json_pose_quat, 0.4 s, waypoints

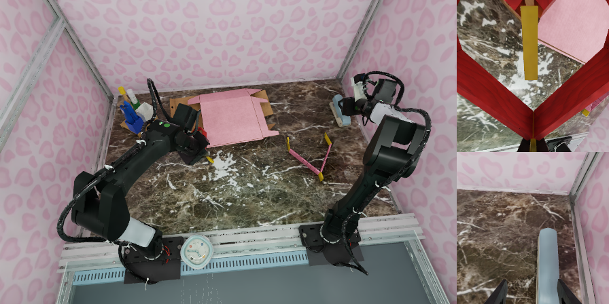R 475 -473 128, 78 8 -62, 9 -100 -1, 52. L 278 101 139, 19 -41 -89, 46 -76 45, 3. Camera -164 39 869, 52 -2 -85, -8 -100 -3
{"right": {"position": [0.475, -0.473, 0.128], "rotation": [0.025, -0.899, -0.039, -0.435], "gripper": 0.052}, "left": {"position": [0.278, 0.101, 0.139], "rotation": [0.231, 0.938, 0.256, 0.037], "gripper": 0.003}}

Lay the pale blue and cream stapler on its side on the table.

{"right": {"position": [0.471, -0.495, 0.100], "rotation": [0.000, -0.925, 0.006, -0.379]}, "left": {"position": [0.258, 0.141, 0.106], "rotation": [0.017, 0.915, 0.404, 0.003], "gripper": 0.000}}
